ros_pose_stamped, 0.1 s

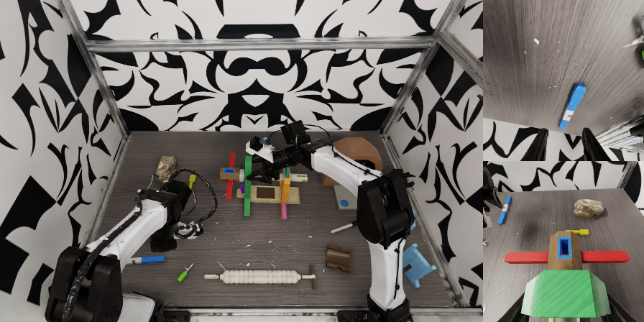R 417 33 172, 4 86 -50, 100 -5 0, 64. L 205 307 86, 2 34 -94, -96 -24 -11, 34. Camera -126 59 882, 63 0 -78, 0 -100 0
right_pose: {position: {x: 0.4173, y: 0.0325, z: 0.1719}, orientation: {x: -0.628, y: -0.597, z: -0.363, w: 0.344}}
right_gripper: {position: 0.0638}
left_pose: {position: {x: 0.2051, y: 0.3071, z: 0.0858}, orientation: {x: -0.783, y: 0.599, z: 0.096, w: 0.142}}
left_gripper: {position: 0.0338}

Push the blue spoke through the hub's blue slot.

right_pose: {position: {x: 0.4155, y: 0.0345, z: 0.1722}, orientation: {x: -0.627, y: -0.598, z: -0.364, w: 0.342}}
right_gripper: {position: 0.0500}
left_pose: {position: {x: 0.1935, y: 0.3192, z: 0.0743}, orientation: {x: -0.748, y: 0.635, z: 0.132, w: 0.140}}
left_gripper: {position: 0.0348}
